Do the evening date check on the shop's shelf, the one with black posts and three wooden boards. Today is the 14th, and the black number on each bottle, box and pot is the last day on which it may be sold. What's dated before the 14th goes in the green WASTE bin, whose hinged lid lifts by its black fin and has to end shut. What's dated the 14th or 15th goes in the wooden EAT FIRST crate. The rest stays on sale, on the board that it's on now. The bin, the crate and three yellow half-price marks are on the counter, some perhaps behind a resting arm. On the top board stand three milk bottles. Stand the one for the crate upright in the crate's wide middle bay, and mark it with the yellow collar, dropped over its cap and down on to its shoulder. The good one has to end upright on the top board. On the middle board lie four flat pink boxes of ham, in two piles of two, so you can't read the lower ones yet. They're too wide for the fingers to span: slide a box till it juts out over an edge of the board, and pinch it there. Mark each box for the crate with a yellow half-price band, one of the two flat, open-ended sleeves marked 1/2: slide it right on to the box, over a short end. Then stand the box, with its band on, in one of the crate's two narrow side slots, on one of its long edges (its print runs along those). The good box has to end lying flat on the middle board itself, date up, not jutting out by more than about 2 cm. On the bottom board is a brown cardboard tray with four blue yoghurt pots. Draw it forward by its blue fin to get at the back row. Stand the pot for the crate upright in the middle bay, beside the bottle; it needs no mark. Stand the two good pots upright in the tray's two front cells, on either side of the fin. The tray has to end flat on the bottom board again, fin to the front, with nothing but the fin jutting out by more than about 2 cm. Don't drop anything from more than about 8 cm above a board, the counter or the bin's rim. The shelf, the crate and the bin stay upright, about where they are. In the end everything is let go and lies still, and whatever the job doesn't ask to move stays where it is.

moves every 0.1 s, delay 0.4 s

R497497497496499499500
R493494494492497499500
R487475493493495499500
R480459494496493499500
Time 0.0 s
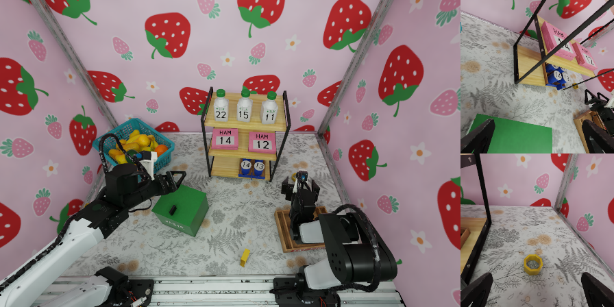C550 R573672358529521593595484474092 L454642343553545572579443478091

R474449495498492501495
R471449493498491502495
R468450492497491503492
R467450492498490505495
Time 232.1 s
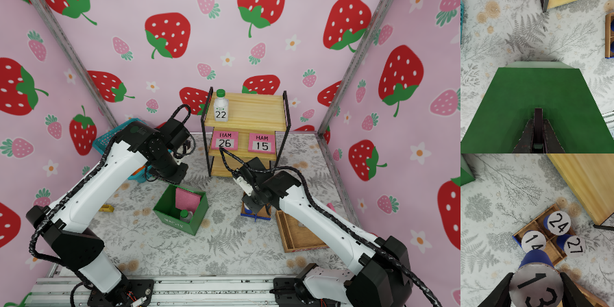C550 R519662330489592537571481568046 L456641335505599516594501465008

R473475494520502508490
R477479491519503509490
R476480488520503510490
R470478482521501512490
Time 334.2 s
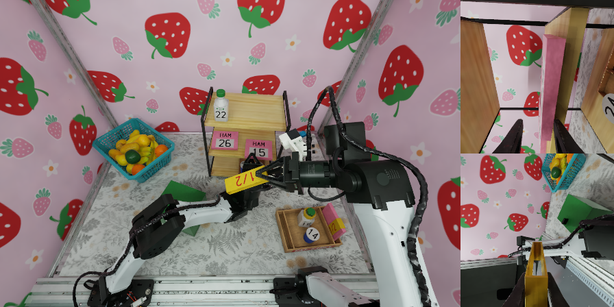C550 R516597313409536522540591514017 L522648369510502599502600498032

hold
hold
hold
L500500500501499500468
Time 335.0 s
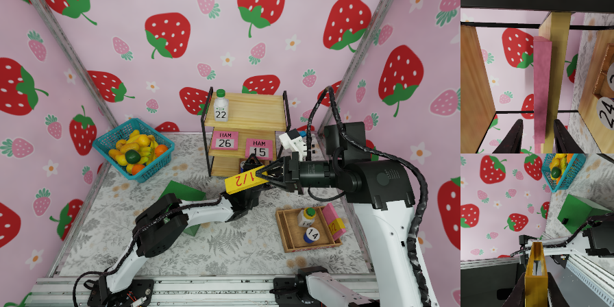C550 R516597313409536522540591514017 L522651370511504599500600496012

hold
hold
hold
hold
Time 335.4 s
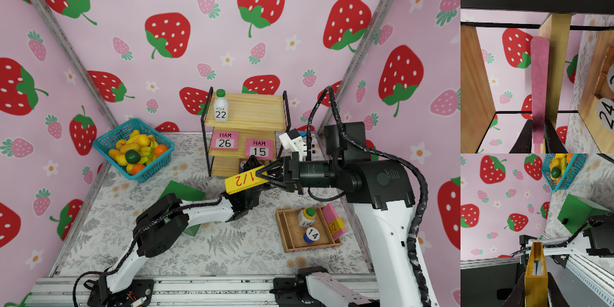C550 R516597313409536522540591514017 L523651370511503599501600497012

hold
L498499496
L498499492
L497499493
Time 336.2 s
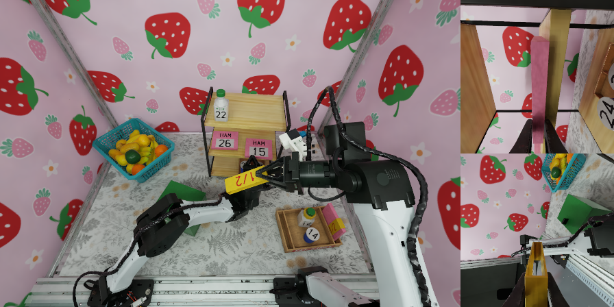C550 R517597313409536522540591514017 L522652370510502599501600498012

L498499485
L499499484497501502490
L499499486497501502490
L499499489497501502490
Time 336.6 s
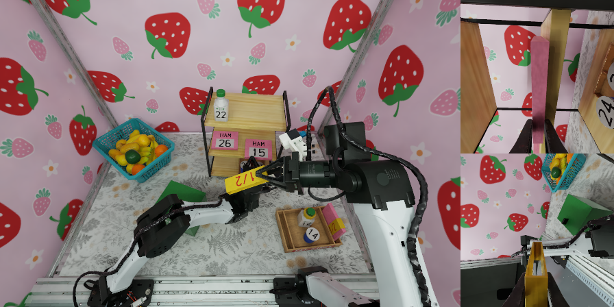C550 R517597313409536522540591514017 L522652369510501600502600499012

L499499492498501502490
L499499493498501502490
L499499493498502502490
L499499492498502502490
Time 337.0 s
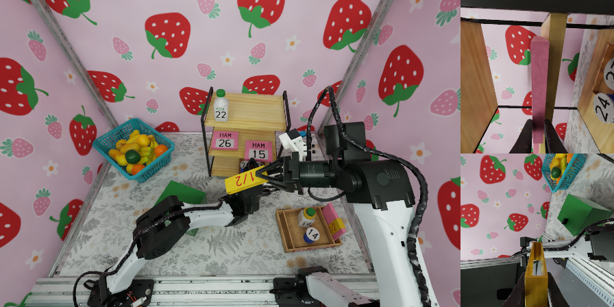C550 R517597313409536522540591514017 L522652367509501600502600499012

L499499494498501502490
L500499496
hold
hold
hold
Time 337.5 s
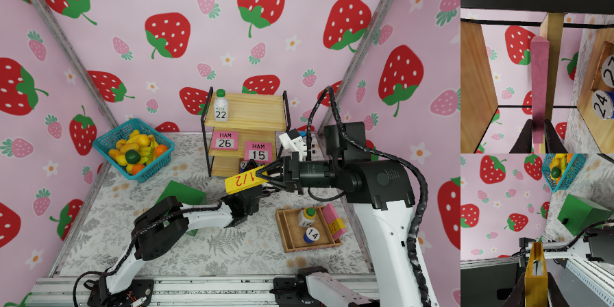C550 R517597313409536522540591514017 L521652365510502599501600498012

hold
hold
L500499500500501500535
L500499500500501500535
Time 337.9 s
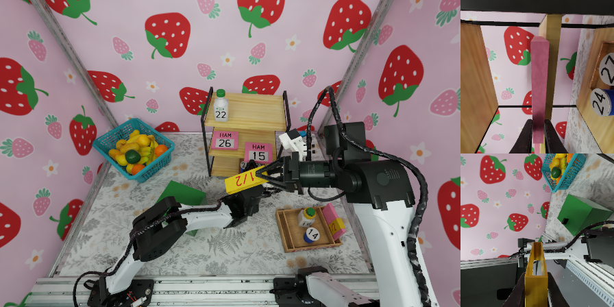C550 R517597313409536522540591514017 L521652365510503599500600497012

L500498500500500500526
L500494502
L499493502
L500492502501500497500
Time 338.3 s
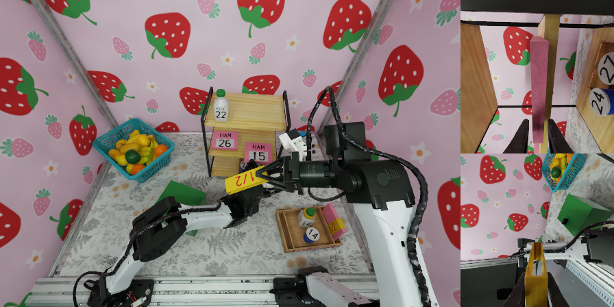C550 R517597313409536522540591514017 L521653364510504599498600496045

L500493505
L501494509
L501494511
L503494512
L502497513
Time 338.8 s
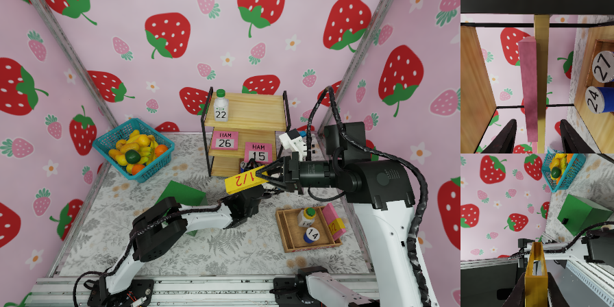C550 R517597313409536522540591514017 L521653364510505599498600496045

L502501514
L502504514
L503506513
L503509510
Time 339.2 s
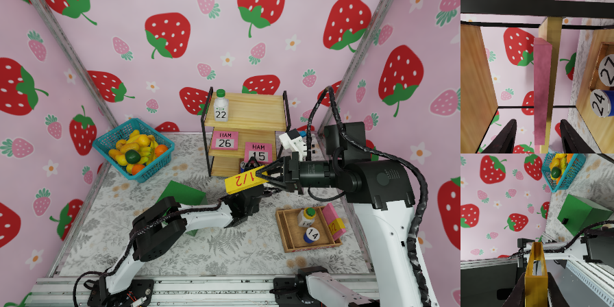C550 R517597313409536522540591514017 L522650366510503599501600497045

L503512508
L503513507
L503513507
L503513507
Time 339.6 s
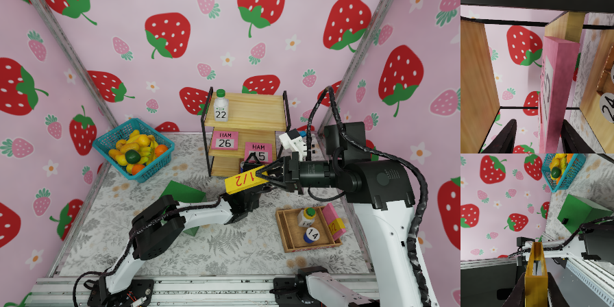C550 R517597313409536522540591514017 L521648368510502599502600498045

L503513506
L502514504
L502511502
L501505500
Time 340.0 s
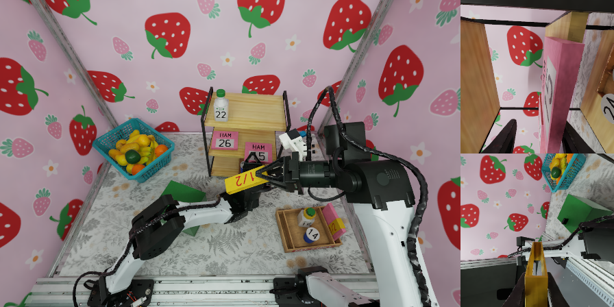C550 R517597313409536522540591514017 L522648368510502599503600498045

hold
L500498500
hold
L500498500
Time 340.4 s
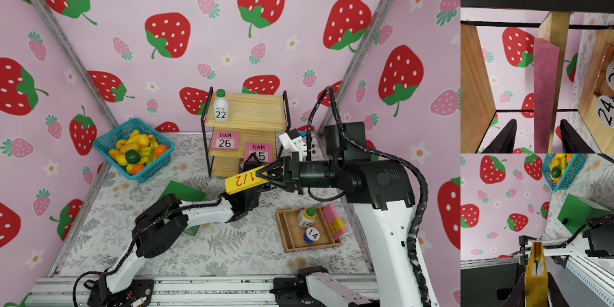C550 R517597313409536522540591514017 L522652369511504599500600496045

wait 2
L500499500501500500460
L500499500501500500460
L500499500501500500475
L500500500500500500489
L500500500500500500489
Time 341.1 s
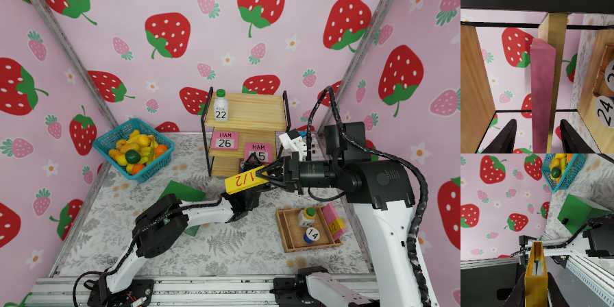C550 R517597313409536522540591514017 L522652369511504599500600496025

L500500500500500500489
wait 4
R497505491500495501490 L499493498
R493509482499490502490 L499487496500499501490
R492518479497485504490 L496482484500498500490
R490524477495482507490 L494478472501497499490
R490521487495483507490 L490477460501497497490
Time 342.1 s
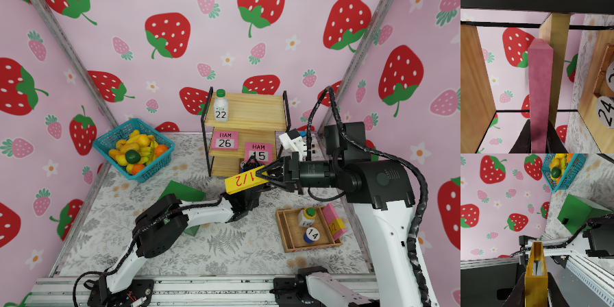C550 R517597313409536522540591515017 L522651370511503599501600497012

R490516497495486507490 L489477450501498495490
R491509502496489507490 L489476455501498493490
R494504498497493506490 L486484458500500487490
R495500493498495505490 L483490460499501481490
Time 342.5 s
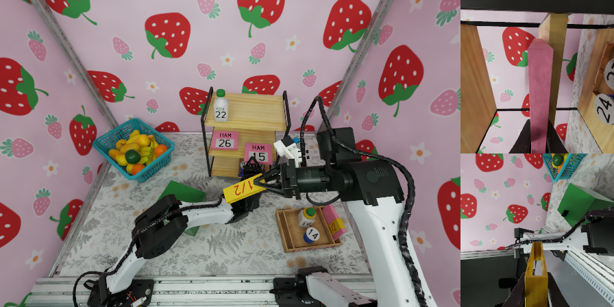C550 R515603310407536512537592515017 L522651367510504599500600496012

R496498491498496504490 L481495462498502479490
R497498492498496504490 L490505465495508481490
R497498492498496504490 L498513468493515483490
R497498492498497504490 L506513477492521487490
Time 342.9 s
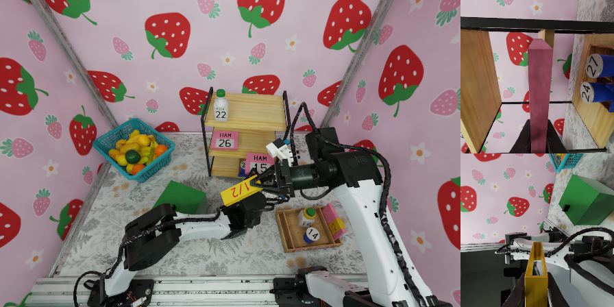C550 R514607313406533503533593515017 L521651352513505599503600495012

R498499494498497503490 L513509483492525491490
R499500496498498502490 L519500488493528493490
R499499497 L520496491493529494490
L518491494494529495490
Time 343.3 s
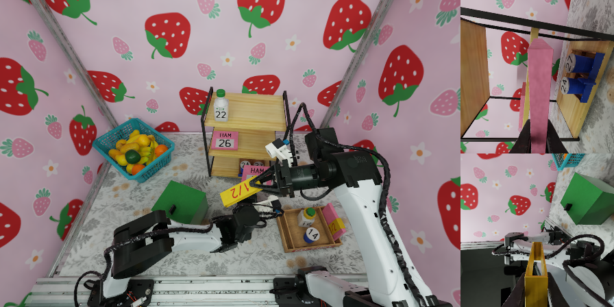C550 R513606312405532502532593516017 L519658343521509597511599488012

L518488492494530496490
L516484490495531495490
L514480488496532495490
L508472489498532493490
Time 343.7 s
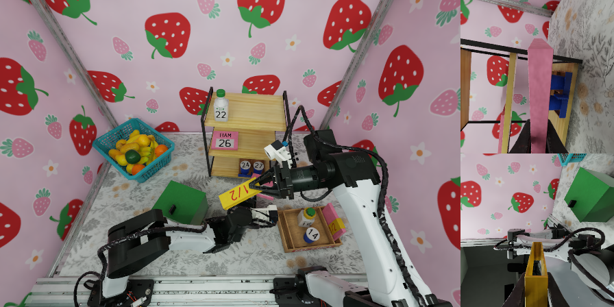C550 R513606310404530499529594515017 L524665341545517588509597477012

L503465489500532491490
L495455490502531488490
L490446491504529485490
L491450489505523486490
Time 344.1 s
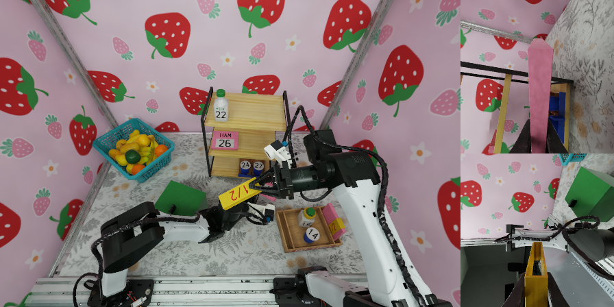C550 R513606310404529499529594515017 L528664342567520571505595468012

L488447488507520485490
L483446487508518484490
L477443489508517483490
L480450491507513485490
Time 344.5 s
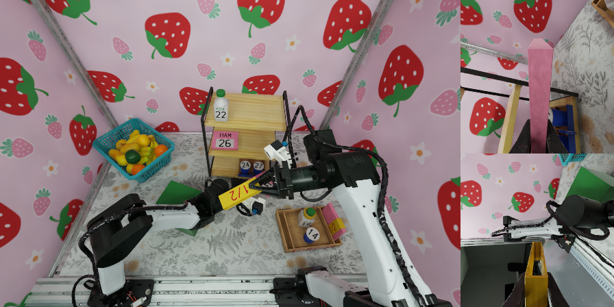C550 R513606310404529499529594515017 L525656346585514551506593465012

L478448489509512485490
L475450486509512485490
L469448486510512484490
L471451489509509485490
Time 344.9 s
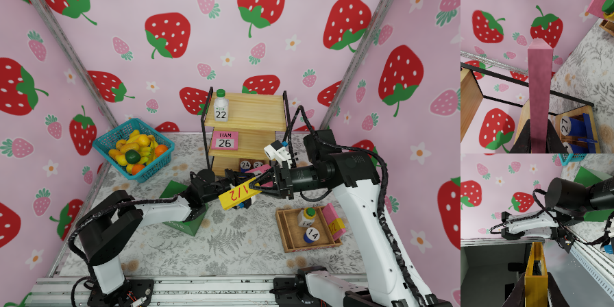C550 R513606310404529499529595515017 L521647346591504541511594467012

L469452487511508486490
L467454483511507487490
L462454482512507487490
L469461485510505490490
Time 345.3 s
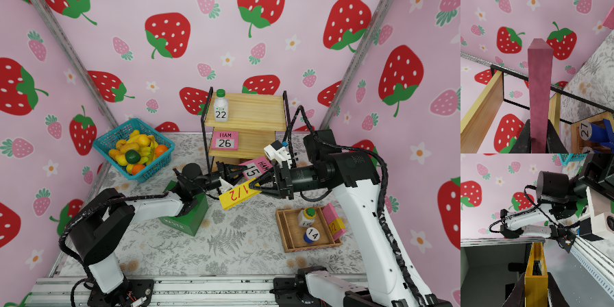C550 R513606310404529499529595515017 L515637347594490533519594472012

L471463480510504491490
L474469477509504492490
L473472476508503493490
L474473481507502494490
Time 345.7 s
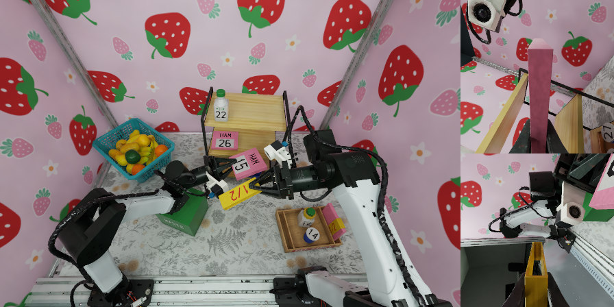C550 R513606310404529499529595515017 L504626347594476526529594481012

L480479484505501495490
L486484482504501496490
L491489481502501497490
L492491482
